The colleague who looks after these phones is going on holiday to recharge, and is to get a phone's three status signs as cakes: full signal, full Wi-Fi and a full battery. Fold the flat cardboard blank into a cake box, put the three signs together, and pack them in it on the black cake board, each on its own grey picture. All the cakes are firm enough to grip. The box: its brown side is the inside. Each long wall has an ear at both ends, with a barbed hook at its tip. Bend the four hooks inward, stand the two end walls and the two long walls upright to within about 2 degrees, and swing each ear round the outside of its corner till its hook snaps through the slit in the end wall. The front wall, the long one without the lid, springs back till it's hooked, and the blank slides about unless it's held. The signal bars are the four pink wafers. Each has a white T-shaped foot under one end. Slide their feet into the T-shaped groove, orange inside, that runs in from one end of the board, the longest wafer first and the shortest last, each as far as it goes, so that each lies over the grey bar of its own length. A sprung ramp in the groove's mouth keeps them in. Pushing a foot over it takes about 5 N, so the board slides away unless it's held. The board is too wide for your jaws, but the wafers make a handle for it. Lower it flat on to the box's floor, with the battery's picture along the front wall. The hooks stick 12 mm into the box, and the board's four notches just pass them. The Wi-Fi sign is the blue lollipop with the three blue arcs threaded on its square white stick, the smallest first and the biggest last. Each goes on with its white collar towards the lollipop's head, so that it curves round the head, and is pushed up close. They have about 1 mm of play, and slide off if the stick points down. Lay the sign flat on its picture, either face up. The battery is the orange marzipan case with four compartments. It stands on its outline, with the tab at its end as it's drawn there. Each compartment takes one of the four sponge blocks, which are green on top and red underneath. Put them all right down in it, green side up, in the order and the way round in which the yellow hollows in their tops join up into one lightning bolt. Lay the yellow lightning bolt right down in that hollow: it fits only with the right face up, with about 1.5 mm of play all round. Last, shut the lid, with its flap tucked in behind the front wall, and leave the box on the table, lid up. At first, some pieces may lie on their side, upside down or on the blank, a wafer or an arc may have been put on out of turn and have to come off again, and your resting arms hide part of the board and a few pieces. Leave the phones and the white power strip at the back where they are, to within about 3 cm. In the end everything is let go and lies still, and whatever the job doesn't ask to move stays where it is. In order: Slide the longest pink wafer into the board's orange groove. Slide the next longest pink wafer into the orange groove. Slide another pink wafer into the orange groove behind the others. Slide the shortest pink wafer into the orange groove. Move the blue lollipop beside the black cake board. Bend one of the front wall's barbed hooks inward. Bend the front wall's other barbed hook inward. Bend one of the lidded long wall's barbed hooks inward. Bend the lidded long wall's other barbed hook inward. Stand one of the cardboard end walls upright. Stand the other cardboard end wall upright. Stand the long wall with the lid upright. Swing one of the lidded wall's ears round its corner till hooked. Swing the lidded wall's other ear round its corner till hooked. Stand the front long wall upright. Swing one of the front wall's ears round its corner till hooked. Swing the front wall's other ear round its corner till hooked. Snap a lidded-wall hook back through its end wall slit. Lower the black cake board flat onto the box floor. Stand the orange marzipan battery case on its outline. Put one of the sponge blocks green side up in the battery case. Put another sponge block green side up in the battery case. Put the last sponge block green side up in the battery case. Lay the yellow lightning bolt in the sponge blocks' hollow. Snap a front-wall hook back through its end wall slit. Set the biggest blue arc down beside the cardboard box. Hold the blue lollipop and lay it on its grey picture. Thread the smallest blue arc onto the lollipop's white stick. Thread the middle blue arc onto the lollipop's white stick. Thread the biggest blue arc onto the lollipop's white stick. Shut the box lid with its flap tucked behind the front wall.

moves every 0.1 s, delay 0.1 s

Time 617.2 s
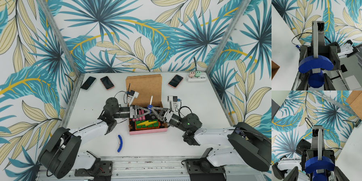C551 R517647341413474541498586551056 L515651337600499504501413451023

R516508493 L501500498501502500504
R531511486 L500499498
R541508483 L500498500501501499490
R530504486
R513499492 L500498501501499500504
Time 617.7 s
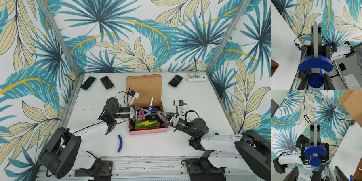C551 R527651336413475542500586551056 L515652336600500502500412452023

R501499498498497501500 L500498502
R500500500497498501500 L500499502
L500499501500499500490
L500500501
L500500501500499500504
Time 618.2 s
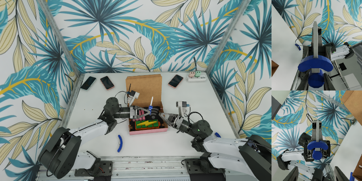C551 R529651335412475540498586551056 L515651336600499502500413451023

hold
L500500501500500500490
hold
L500500500500500500504
hold
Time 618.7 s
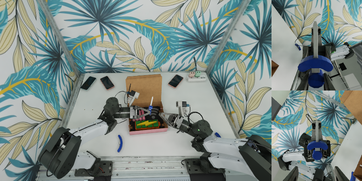C551 R529651335412475540497587549056 L515651336600499502500413451023

L500500501500500500490
R505503500499501497500 L500500500
R511506499497502494500 L500500500500500500504
R516508497495502492500
R516514495493501490500 L500501500500500500490
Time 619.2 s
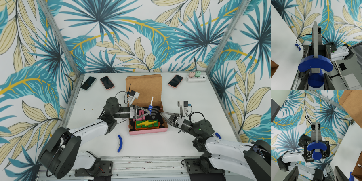C551 R531650335413475542499587549056 L515651336600499502500413451023

R515525496489501487500
R515532497487500486500 L500501500500500500504
R518534496486500484500
R521533494485500483500
R530535491481501479500 L500501500500500500490
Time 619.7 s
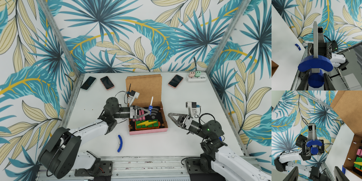C551 R541652334413487548511589544056 L515651336600499502500413451023

R538538487477501476500
R541542483475500475495 L500500500500500500504
R539547477472497476495
R531547471473494480500
R527542468476493484500 L500501500500500500490
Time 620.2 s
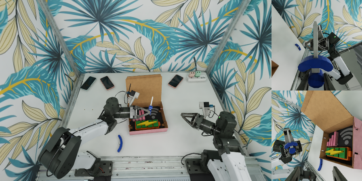C551 R561660336423523560542589519052 L515651336600499502500413451023

R527536465479492484500
R527530464482492483500 L500500500500500500504
R538529464480493478495
R548532464477495473495 L499500500500500500490
R557536464474496469495
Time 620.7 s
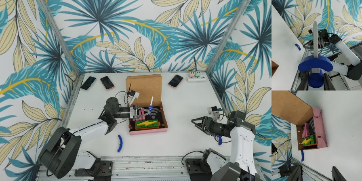C551 R577672332434553553559580492049 L515651336600499502500413451023

R562538464471496467500 L500500500500500500504
R567539466469498467500
R572538468468500466500 L500500500500500500490
R577538471469502465500
R580536473469504464500 L500500500500500500504
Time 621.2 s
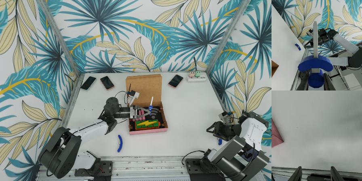C551 R606688322467591527585541466045 L515651336600499502500413451023

R565536479475505470495
R550538484481504477495 L500500500500500500490
R529528488488503486500
R513517490493502493500 L500500500500500500504
R505506494496501496500
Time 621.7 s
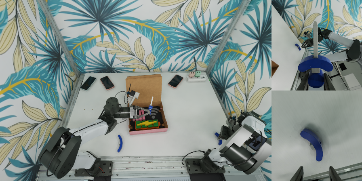C551 R626701317497600504590504457040 L515651336600499502500413451023

R500504494497500499500
R496504493497500501500 L500500500500500500490
R494504492496500502500
R494503493497500502500 L500500500500500500504
R495502495498500502500
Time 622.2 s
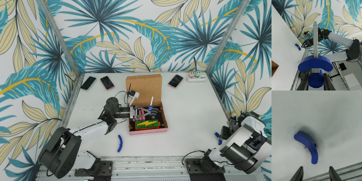C551 R627702317500600503590501456040 L515651336600499502500413451023

R496501497 L500500500500500500490
R497500498
R498500499 L500500500500500500504
hold
L500500500500500500490
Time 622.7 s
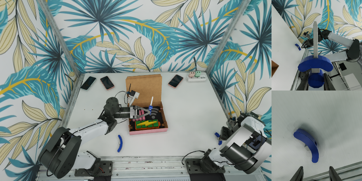C551 R626702316499600502590502456040 L515651336600499502500413451023

hold
L500500500500500500504
R500508500
R499516500
R500520500 L500500500500500500490
